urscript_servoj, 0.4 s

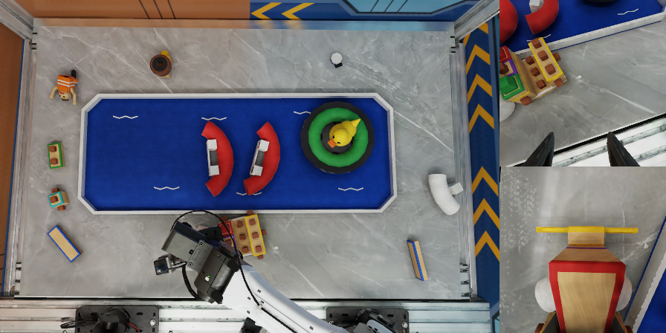R joints 62 117 91 -54 -8 -42, 186 85 65, -3 23 -97, 97 25 3, 31. L joints -99 104 73 -52 -45 -78, 66 -59 106, 69 -19 -70, -29 -96 -3, 52. Camera 301 -10 860, 10 -1 -100, 1 -100 1
servoj([1.0754, 2.0383, 1.5912, -0.9441, -0.1352, -0.7392]) # right
rq_move(171) # right
servoj([-1.7265, 1.8170, 1.2763, -0.9142, -0.7870, -1.3616]) # left
rq_move(112) # left

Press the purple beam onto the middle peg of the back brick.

servoj([1.1378, 1.9781, 1.4983, -1.0025, -0.1798, -1.0518]) # right
rq_move(255) # right
servoj([-1.7266, 1.8290, 1.2795, -0.9150, -0.8119, -1.3572]) # left
rq_move(110) # left
